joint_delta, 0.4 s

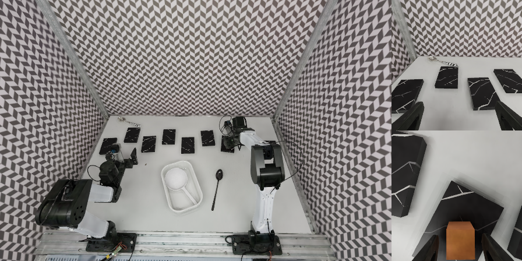R joints 5 122 88 -29 -6 -14, 506 -241 36, 43 15 -89, 34 -94 1, 53. L joints 0 89 15 66 -1 0, 384 312 124, 99 3 -14, 3 -100 1, 92. Camera -104 -59 890, 63 2 -78, 2 -100 -1

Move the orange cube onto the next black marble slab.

R500500500501500500461
